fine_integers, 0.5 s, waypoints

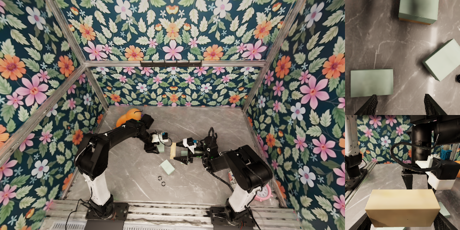R 261 -33 155, 4 100 -5, 100 -4 -2, 76. L 317 82 81, -5 -46 -89, -99 -8 9, 62. Camera -103 -46 853, 67 5 -74, 4 -100 -3
26060,-3316,15503,-12809,-12075,-11973,7570,31731,8157,8129,20247,-18237,3966,6206

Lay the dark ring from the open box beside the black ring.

26061,-3315,15498,-12814,-12072,-11966,7382,29604,5886,13053,16333,-15985,8384,4514
